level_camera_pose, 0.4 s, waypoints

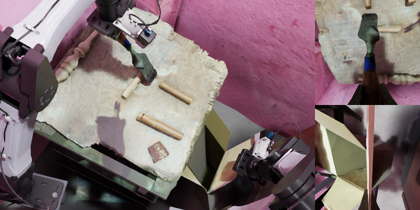R 343 940 135, -19 95 24, 87 28 -41, 2. L -27 704 421, 12 99 -1, -57 6 -82, 26. Camera 866, 10 94 31, 99 -11 0
R586735284481595524587528459002 L493676355512599499443506418026

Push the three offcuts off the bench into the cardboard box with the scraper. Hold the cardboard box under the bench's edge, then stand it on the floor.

R584729290477592531586534462000 L492674355511599503443509418000
